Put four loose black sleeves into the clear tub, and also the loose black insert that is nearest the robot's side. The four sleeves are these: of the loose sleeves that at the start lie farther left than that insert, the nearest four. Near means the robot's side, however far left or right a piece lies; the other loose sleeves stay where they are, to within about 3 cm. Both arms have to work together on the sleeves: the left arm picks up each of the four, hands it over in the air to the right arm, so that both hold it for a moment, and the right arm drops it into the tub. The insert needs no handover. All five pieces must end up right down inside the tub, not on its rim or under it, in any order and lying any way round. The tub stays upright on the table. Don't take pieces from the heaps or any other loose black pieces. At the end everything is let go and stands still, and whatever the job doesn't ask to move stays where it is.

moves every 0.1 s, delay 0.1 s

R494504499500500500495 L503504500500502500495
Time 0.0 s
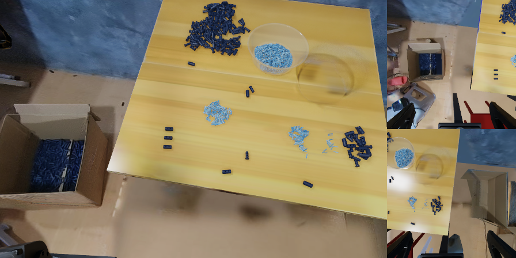C564 R605564305502589546600501494093 L425564313502590544600499497093

R488507498501500500495 L507508500501504499495
R477514496502500500490 L512514500502509498490
R468516495504501500490 L516515500504514497490
R476510497504503500490 L514507501506513497490
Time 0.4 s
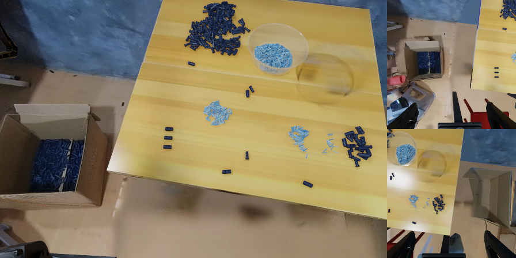C564 R599570304500589545600501498081 L427570312505591542600498493081

R477509499506505500490 L516506502507515497490
R476512500506506499490 L517507503508516496490
R468519498506505499490 L519512502507518496490
R478511499505505500490 L516507503506515496490
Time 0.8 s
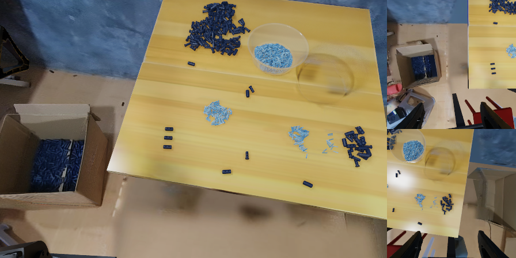C564 R588576302500588547600500499067 L431575312513589543598495480067

R481510501507507500490 L517506504507516496490
R478512502507507500490 L518508503508518496490
R470518499507505500490 L520513501508519495490
R468518499507506500490 L521513501508520495490
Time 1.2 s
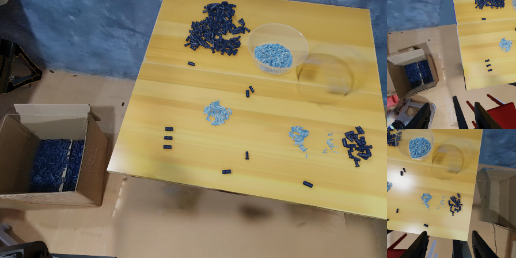C564 R577583301501587550600499500050 L436581312524587542593492464050

R470518501508508500490 L521511503509520495490
R470517502508508501490 L521510503509521494490
R482510504508508501490 L517505503508516495490
R481511504508508501490 L517505502508516495490
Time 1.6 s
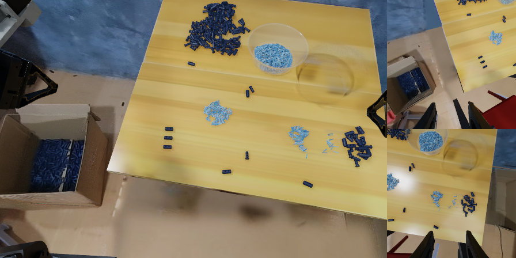C564 R567589299501584554600499498036 L441587312534585541586490449036

R477514504507508500490 L518507502508517495490
R469521501506506500492 L520511500507519494490
R478516503506507500500 L517507500506516495490
R480516503507507500500 L517507501507516495491
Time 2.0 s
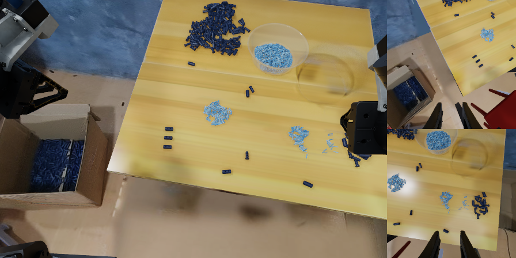C564 R557596298503583556600499498026 L444591312542582539578490438021

R477515504508507501500 L518510501506517494495
R470521502507506500500 L520515500505519494500
R478516503506506500500 L518511500504516494500
R478516504506506500500 L519510500505516494500
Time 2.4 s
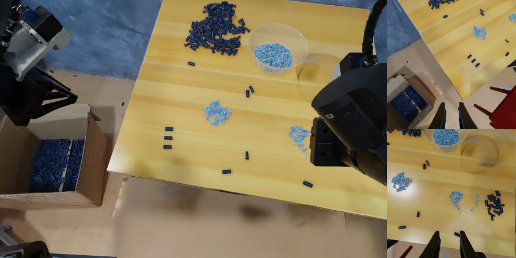C564 R548603298504581559600498496026 L447596312549580535569490428019

R477517504507506501500 L520511500506517494500
R471523502506505500500 L522514499506519493500
R479519502505504500500 L519511499505516494500
R479518503505505500500 L519510499505516493500
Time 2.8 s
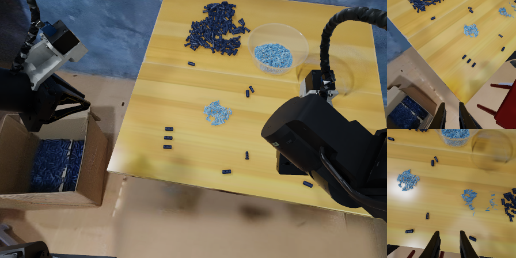C564 R539610297504580560600498496026 L451600312555578531559490420019

R478519504505505501500 L520510499506517493500
R472525503504504500500 L522514497505519492500
R478518503504503500500 L519511497504516493500
R477516506504503501500 L521513497505518493500
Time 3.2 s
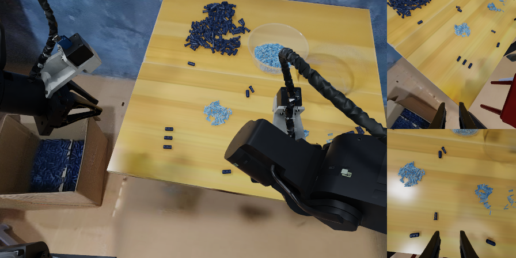C564 R532620296506580560600496494026 L455606313562575524545491411019

R474515509505503502500 L523515497506521492500
R477513509505503502500 L522514496505519492500
R482513508505502502500 L523518495505522491500
R487510509505502502500 L525519494506524490500
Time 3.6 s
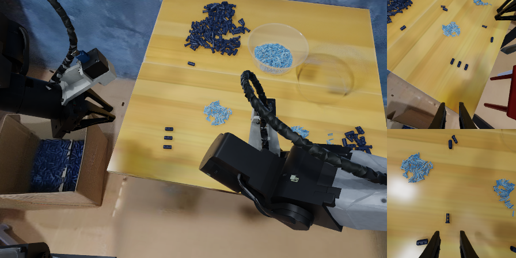C564 R526627297506580560600497494026 L460611313567572516531493405019

R490508510505502501500 L529523494506528489500
R494507508504502500500 L529523494507527489500
R497502507504502499500 L522512496507521491500
R499498506504502499500 L519506498507515492500
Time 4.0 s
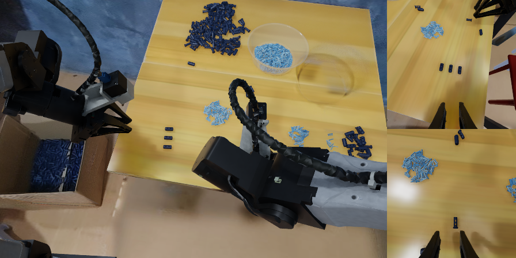C564 R524630299505579561600499493026 L467622311573568500506494400019

R501497505503502499500 L517503500506510492500
R502497504503502499500 L518505500504508492500
R502497504503502498500 L516506499501506493500
R502497503503502498500 L513503497500505494500
